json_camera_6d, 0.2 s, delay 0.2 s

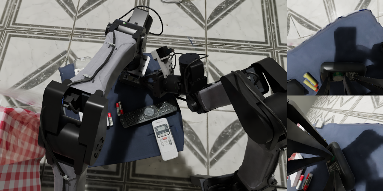R -1 -52 752, -85 -15 50, 52 -35 78, 0. L -41 -80 740, -3 21 98, 95 32 -4, 25. Camera 716, 0 -31 -95
{"right": {"position": [-0.001, -0.052, 0.752], "rotation": [-0.051, -0.925, -0.376, 0.518, -0.346, 0.782], "gripper": 0.000}, "left": {"position": [-0.041, -0.080, 0.740], "rotation": [0.322, -0.923, 0.208, 0.946, 0.322, -0.036], "gripper": 0.025}}

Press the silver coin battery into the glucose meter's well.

{"right": {"position": [-0.001, -0.051, 0.756], "rotation": [-0.054, -0.930, -0.362, 0.536, -0.333, 0.776], "gripper": 0.000}, "left": {"position": [-0.042, -0.071, 0.742], "rotation": [0.331, -0.916, 0.227, 0.943, 0.332, -0.038], "gripper": 0.004}}
